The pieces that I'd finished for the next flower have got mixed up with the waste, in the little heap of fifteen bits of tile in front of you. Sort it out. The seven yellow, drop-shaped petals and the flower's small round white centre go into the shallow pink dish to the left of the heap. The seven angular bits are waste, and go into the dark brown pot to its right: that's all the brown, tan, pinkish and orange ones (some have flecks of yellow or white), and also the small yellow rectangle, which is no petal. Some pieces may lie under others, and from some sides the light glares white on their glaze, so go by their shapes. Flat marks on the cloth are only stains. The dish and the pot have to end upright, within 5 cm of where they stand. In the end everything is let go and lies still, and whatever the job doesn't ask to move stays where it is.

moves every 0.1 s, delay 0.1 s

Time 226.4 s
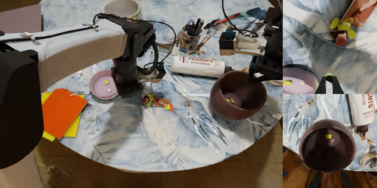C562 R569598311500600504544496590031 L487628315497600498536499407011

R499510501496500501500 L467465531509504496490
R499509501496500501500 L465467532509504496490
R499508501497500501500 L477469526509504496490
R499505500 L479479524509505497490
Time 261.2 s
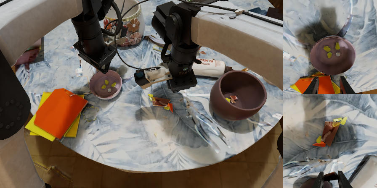C562 R525618315501600499483501599023 L470616331498600499579501439033

R537466497504497502490 L525508493500483500500
R537465497504496502490 L526509492500483500500
R537465497504496502490 L526509494500483500500
R539469496504496502490 L528507494501483500500
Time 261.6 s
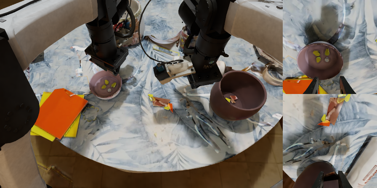C562 R537611314501600500483500599023 L478617329498600499587502451033

R540473495503496501490 L530505496502482499500
R539476493503496501490 L530502498503482499500
R541481492503496501490 L530502498502482499500
R543485492503496501490 L530503498502482499500
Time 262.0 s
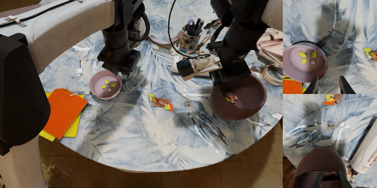C562 R550606313500600500484500599023 L486619327498600499594502465033

R542488492502495501490 L528504496502483499500
R538498493503495500490 L530505495502482499500
R536507494503495500490 L532505495502481499500
R530509496504495500490 L529504496502483499500
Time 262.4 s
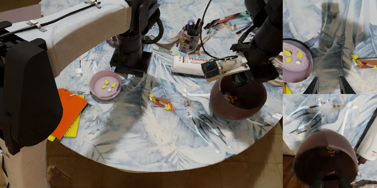C562 R564606312500600499484501599023 L494621326497600499598502480033

R519516497502495500490 L526505496502484499500
R509522498502495500490 L524505498502485499500
R504525498501496501490 L523506498502486499500
R504523497 L522506498502487499500
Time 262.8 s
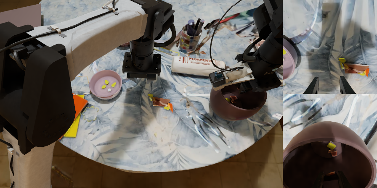C562 R569615311500600501481499598023 L501623324497600499600502494033

R504520497499499501490 L517510496501487500500
R503518497 L512512496501488500500
R503515498 L509514495500489500500
R503511498499499501490 L506515493499491501500
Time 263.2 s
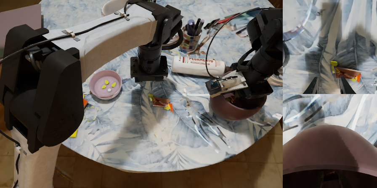C562 R570623311500600500481500598023 L505625324498600500600502506033

R503508499 L504517490498493502500
R503507499 L503517489497494503500
R503505499 L503514490498495502500
R501504499499498501490 L502513492498497502500
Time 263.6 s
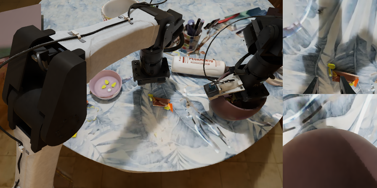C562 R570626311500600499481501598023 L506628324498600499599502513033

R498504500 L502512493
R497503501500497501490 L501512493
L501511493
L501509493
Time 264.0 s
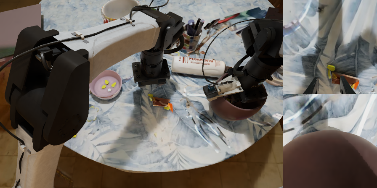C562 R570628311500600498481502598023 L506630323498600498599503515033

L501508493
L502508494
L502507494
L501506495
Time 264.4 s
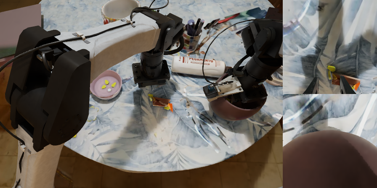C562 R570628311500600498480502598023 L506630323497600498599503515033

L500504496
L500502498
hold
hold
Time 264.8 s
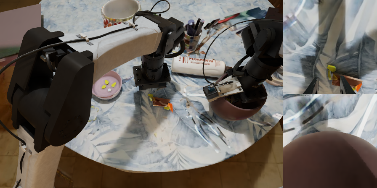C562 R569628311500600498478502598023 L507632321496600497599504515033

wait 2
L501500500501492500500
L502501500501484500500
L501501499500477500500
L501501499500474500500
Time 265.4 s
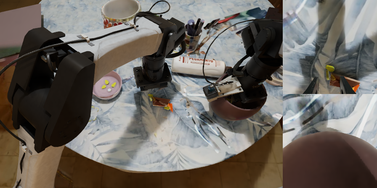C562 R569628311499600498478502598023 L507632321497600497597504523033

L501502499500473500500
L501502499500472500500
L501510498500480500500
L500517499500487500500
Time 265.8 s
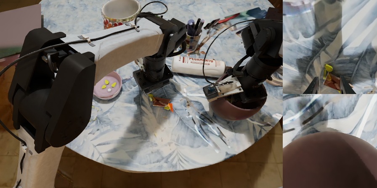C562 R569628311499600498478502598023 L508632322498600498588503547033

L498519498499494501500
L497518498499497501500
R501496501501500500490 L498513498
R501493503502500500490 L498508498
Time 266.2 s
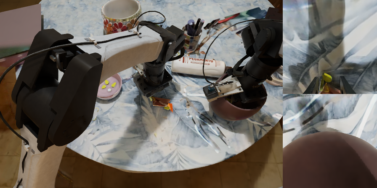C562 R569628311499600498478502598023 L508638322498600498585503553033

R501493503502500500523 L499503499499499501467
R500494503502500500523 L499503499499500501467
R500496503502500500519 L498503499499500501489
R501496503 L498503499499500501488
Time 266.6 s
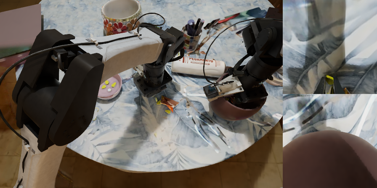C562 R569627311499600499478501598044 L508639322498600498584502554013

R500497502 L498503499499500501488
R500497502 L498503499
R500497502 L498503499
R500482503503500500500 L500496501500500500490
R501468505505500499500 L501490503502500499490
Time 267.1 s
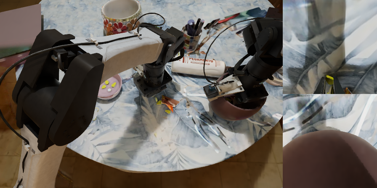C562 R569627311499600500478500598045 L508639322498600498584502554013

R501460508506500499500 L503486505503500498490
R501457510506502499500 L504477505503500497490
R501459506503504500500 L504467506504500497490
R499460504502506500500 L499459510505499496490
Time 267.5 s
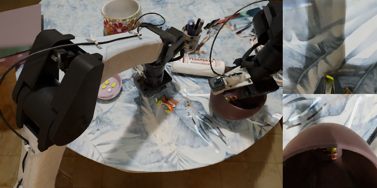C562 R569615311500600503478497598045 L508638321498600498584503554013

R497459505503508500500 L493454514506498496490
R487467506502509500500 L484457511505498497490
R476475507501509500500 L477462508504498497490
R466490506499509500500 L471467509504499498490
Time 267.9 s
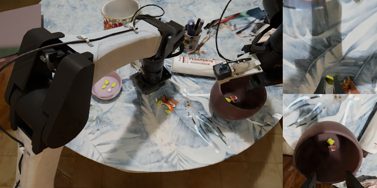C562 R567604311500600503484497599045 L506632321498600497584504555013

R463501507498510500500 L468472506503500498490
R462508507497511500500 L468476505
R462509507497512500500 L468476505502502499490
R463512506498513500500 L468476505503502499490
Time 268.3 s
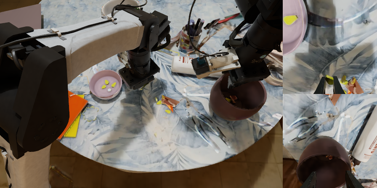C562 R554602312499600503488497599045 L497628323498600498582503557013

R463515506498513500500 L468477505503503499490
R465522504497512499500 L468479505503503498490
R466529502496512499500 L468480506504502498490
R468531501496512499500 L468482506504502498490
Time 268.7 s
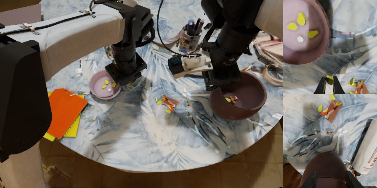C562 R542606312499600503496497600045 L488625324498600497582503557013

R469533498495512498500 L469483507504502498490
R469534497495512498500 L469485507504503499490
R469534497495512498500 L469486507504503499490
R468531501497512499500 L468488506504503499490
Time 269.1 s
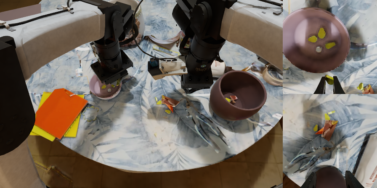C562 R530612313498600503504497600045 L478624325498600497582504557013

R466527505499511500500 L468489506505503499490
R467529504498511499500 L471494506505503499490
R470529503498511499500 L475498505504503499490
R478523504498509499500 L482497504503503499490
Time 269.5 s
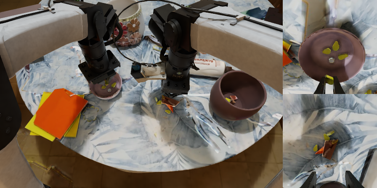C562 R520620314498600503511497599045 L470626326499600498582503557013

R487520503499508499500 L488501502502502500490
R493519502499507499500 L493505502
R495521500498506498500 L494508501501502500490
R498525495496504497500 L493508500499501500490
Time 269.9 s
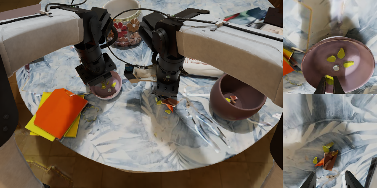C562 R515624315497600504518496598045 L467629326499600498583502556013

R499526493495503496500 L494507501
R501525492495503496500 L494509500
R500523494495503497500 L494509500498501501490
R501521494496502497500 L496507499
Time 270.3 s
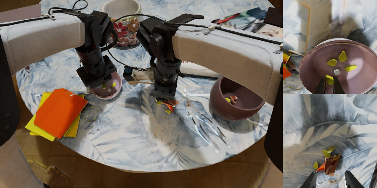C562 R515627314498600503520497598045 L467632326499600498583502556013

R501521495496502497500 L499506500499502500490
R501520494496501497500 L501504500500503500490
R501519495496501497500 L500502499
R501517494496501497500 L498502499
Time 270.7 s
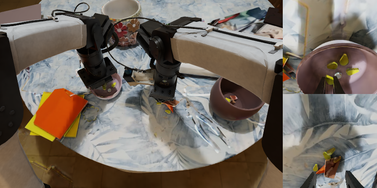C562 R515629314498600503521498598045 L467634326498600497583503555013

R501516495496501497500
R501516495496501497500
R501516495497501497500
R501513496497501498500
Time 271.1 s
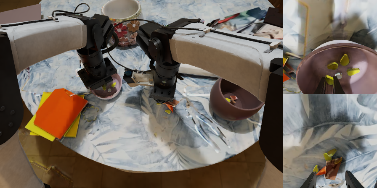C562 R515630314499600501521499598045 L467634326498600497583503555013

R501506497
R501502499
hold
hold
